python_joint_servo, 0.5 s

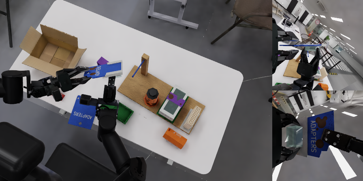R joints -30 -21 70 -82 36 29 -69, 497 -26 306, 69 19 70, -60 -40 70, 68. L joints -38 64 -68 -135 15 24 18, 442 67 310, 78 -60 -17, -52 -48 -71, 30. Camera 188 -314 1340, 27 15 -95, 49 -87 0
right.servo_j([-0.530, -0.367, 1.223, -1.432, 0.627, 0.505, -1.207])
right.gripper.move(0.068)
left.servo_j([-0.668, 1.126, -1.181, -2.357, 0.264, 0.421, 0.320])
left.gripper.move(0.030)

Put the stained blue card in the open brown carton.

right.gripper.move(0.028)
left.servo_j([-0.674, 1.112, -1.182, -2.346, 0.262, 0.426, 0.315])
left.gripper.move(0.026)
